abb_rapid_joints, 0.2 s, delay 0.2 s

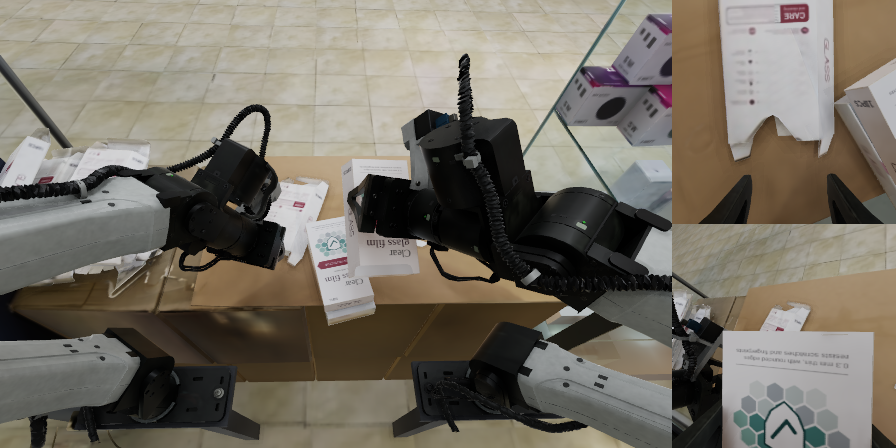R joints 44 42 38 -32 9 38, 209 -77 195, 68 44 -59, 21 -88 -42, 77. L joints -32 69 35 -33 1 -15, 217 101 56, 32 -22 -92, -32 -94 11, 55. Camera -85 -5 555, 58 -3 -82, -2 -100 2
T_ROB_R: MoveAbsJ [44.2,41.6,37.5,-32.4,9.1,37.7], vmax, fine, tool0;
T_ROB_R: g_MoveTo 76.9;
T_ROB_L: MoveAbsJ [-32.1,69.4,35.2,-32.9,0.8,-15.2], vmax, fine, tool0;
T_ROB_L: g_MoveTo 54.7;

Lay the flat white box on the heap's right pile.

T_ROB_R: MoveAbsJ [44.2,41.6,37.5,-32.1,9.1,37.7], vmax, fine, tool0;
T_ROB_R: g_MoveTo 74.3;
T_ROB_L: MoveAbsJ [-32.8,74.8,34.9,-32.6,1.2,-14.8], vmax, fine, tool0;
T_ROB_L: g_MoveTo 54.9;
